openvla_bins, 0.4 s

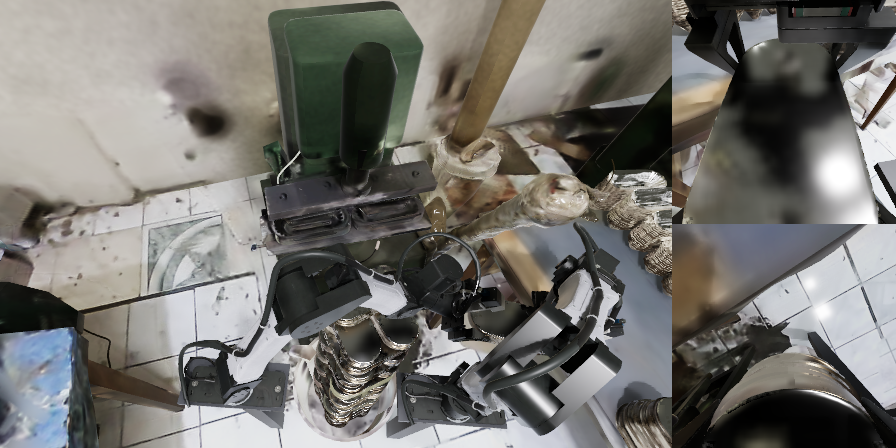R 447 233 768, 20 60 77, -24 79 -56, 83. L 328 210 789, 89 40 23, -23 82 -53, 83. Camera 842, 2 -56 -83

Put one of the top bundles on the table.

171 112 139 128 115 111 140 170 121 133 128 115 110 140
